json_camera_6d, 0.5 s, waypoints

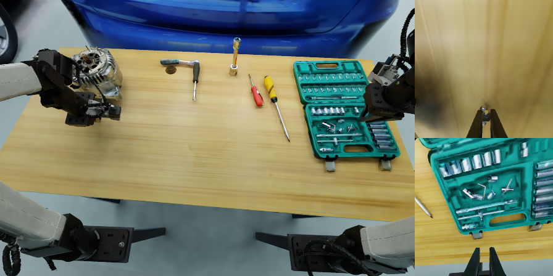R 412 -52 495, 2 42 91, 98 18 -10, 12. L -366 -64 634, 2 27 96, -5 96 -26, 9. Camera 575, -2 -41 -91
{"right": {"position": [0.412, -0.052, 0.495], "rotation": [0.205, -0.891, 0.405, 0.978, 0.179, -0.103], "gripper": 0.012}, "left": {"position": [-0.366, -0.064, 0.634], "rotation": [0.998, 0.046, -0.030, -0.053, 0.963, -0.265], "gripper": 0.009}}

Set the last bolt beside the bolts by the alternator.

{"right": {"position": [0.412, -0.051, 0.495], "rotation": [0.205, -0.891, 0.405, 0.978, 0.179, -0.103], "gripper": 0.011}, "left": {"position": [-0.360, -0.064, 0.642], "rotation": [0.999, 0.030, -0.022, -0.035, 0.968, -0.248], "gripper": 0.006}}
